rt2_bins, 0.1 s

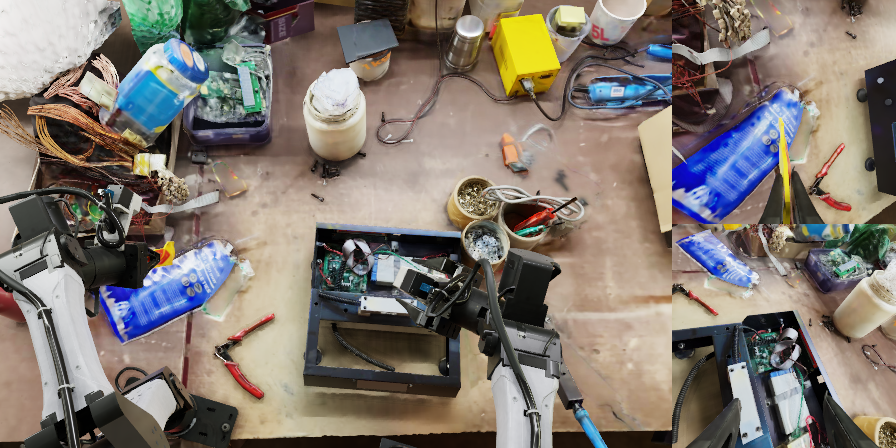R 271 -90 192, 31 78 -54, 94 -16 30, 58. L 210 315 156, 47 -27 -84, 7 -94 34, 4. Camera 19 -42 1019, 35 10 -93, 27 -96 0

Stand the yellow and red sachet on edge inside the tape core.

0 128 128 128 128 128 128 93 126 135 126 132 131 131 255
